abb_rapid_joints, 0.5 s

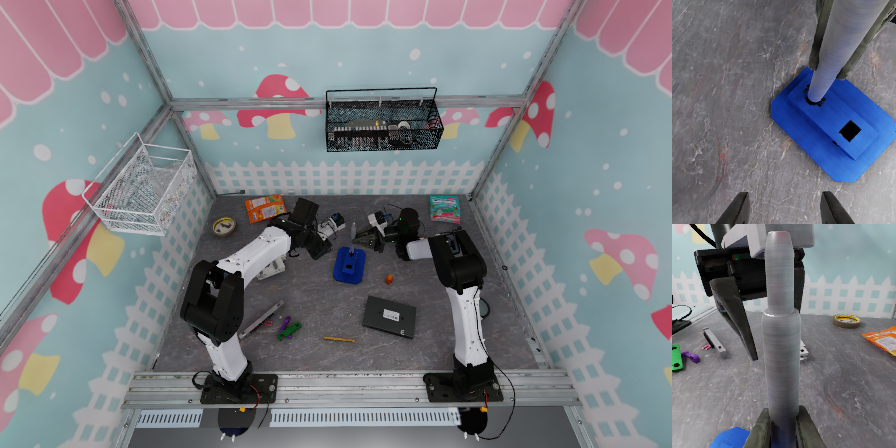R joints 15 134 76 62 -84 1, 416 -22 127, -16 99 0, 99 16 3, 16. L joints -26 102 79 -34 14 29, 390 72 130, 37 -45 -81, -84 -53 -9, 43. Camera -125 46 876, 63 -1 -78, -1 -100 0
T_ROB_R: MoveAbsJ [14.8,134.1,75.7,61.6,-84.3,1.3], vmax, fine, tool0;
T_ROB_R: g_MoveTo 15.7;
T_ROB_L: MoveAbsJ [-25.8,101.6,78.8,-33.9,14.3,29.3], vmax, fine, tool0;
T_ROB_L: g_MoveTo 43.1;

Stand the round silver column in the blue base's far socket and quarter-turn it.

T_ROB_R: MoveAbsJ [14.7,135.3,75.0,63.6,-83.3,2.1], vmax, fine, tool0;
T_ROB_R: g_MoveTo 0.2;
T_ROB_L: g_MoveTo 42.6;
